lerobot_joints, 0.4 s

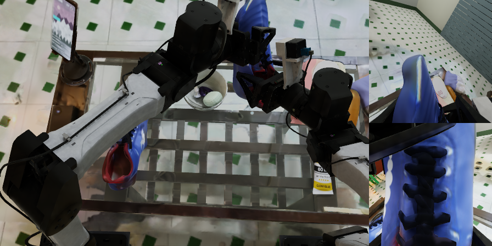R joints 14 77 35 25 -27 13, 368 -108 199, 72 65 -27, 55 -76 -35, 82. L joints -39 105 86 -1 11 -22, 418 -100 280, 60 -72 -34, -60 -69 40, 73. Camera 0 0 869, 35 6 -94, 2 -100 -5
{"right_j1.pos": 14.3, "right_j2.pos": 77.5, "right_j3.pos": 34.8, "right_j4.pos": 25.2, "right_j5.pos": -26.7, "right_j6.pos": 12.7, "right_grip.pos": 86, "left_j1.pos": -38.9, "left_j2.pos": 104.6, "left_j3.pos": 85.8, "left_j4.pos": -1.3, "left_j5.pos": 10.6, "left_j6.pos": -22.2, "left_grip.pos": 78}

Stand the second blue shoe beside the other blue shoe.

{"right_j1.pos": 14.4, "right_j2.pos": 77.2, "right_j3.pos": 34.8, "right_j4.pos": 26.3, "right_j5.pos": -27.2, "right_j6.pos": 12.7, "right_grip.pos": 43, "left_j1.pos": -38.5, "left_j2.pos": 101.9, "left_j3.pos": 83.6, "left_j4.pos": -3.4, "left_j5.pos": 10.9, "left_j6.pos": -21.9, "left_grip.pos": 79}
